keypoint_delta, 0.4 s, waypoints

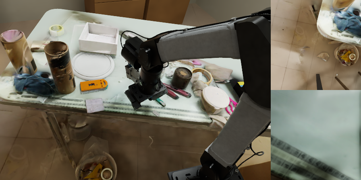R 91 518 390, 4 99 10, 84 -9 54, 76. L -414 240 270, -9 88 46, 98 -1 22, 92. Camera 555, 9 76 65, 99 -11 0

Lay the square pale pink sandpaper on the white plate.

R396491483461490542498505496 L500500500500500500500500500
